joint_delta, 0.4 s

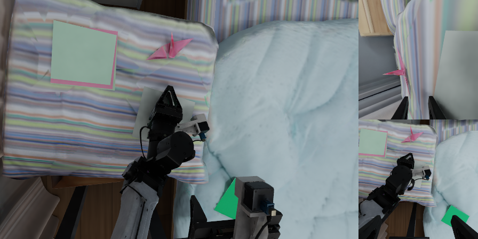R joints -13 78 97 -84 -6 -11, 278 -182 523, 45 1 -89, 0 -100 -1, 95. L joints -38 126 62 31 -22 77, 457 -141 245, 85 -20 -49, -48 11 -87, 28. Camera 456 -5 929, -10 -24 -97, 3 -97 24

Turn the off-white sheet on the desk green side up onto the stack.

L472446407521476482499
